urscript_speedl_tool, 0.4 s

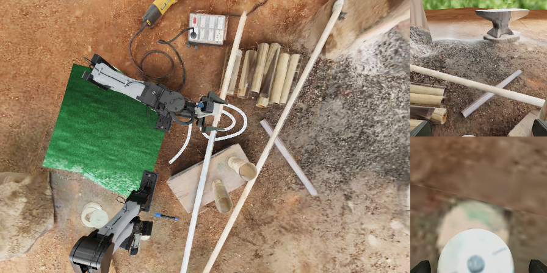R -354 922 -496, -3 80 -60, -100 -5 -1, 86. L 68 552 99, 98 14 -15, -15 1 -99, 92. Camera 957, 0 100 5, 100 0 0

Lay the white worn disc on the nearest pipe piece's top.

speedl(in_tool([-0.002, -0.001, 0.002, 0.00, -0.01, 0.02]), a=5) # right
rq_move(58) # right
speedl(in_tool([0.000, 0.000, 0.000, 0.00, 0.00, 0.00]), a=5) # left
rq_move(0) # left
